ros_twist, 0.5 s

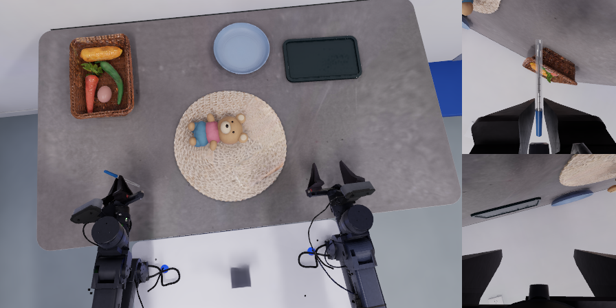R 244 -287 128, 97 8 -22, -2 97 25, 88. L 264 306 154, 93 6 -36, -23 87 -44, 7. Camera 134 16 1012, 20 -3 -98, -11 -99 1

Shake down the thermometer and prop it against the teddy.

right_twist: {linear: {x: 0.000, y: 0.000, z: 0.000}, angular: {x: 0.00, y: 0.00, z: 0.00}}
right_gripper: {position: 0.088}
left_twist: {linear: {x: 0.000, y: 0.000, z: 0.000}, angular: {x: -1.35, y: -0.08, z: 0.49}}
left_gripper: {position: 0.000}
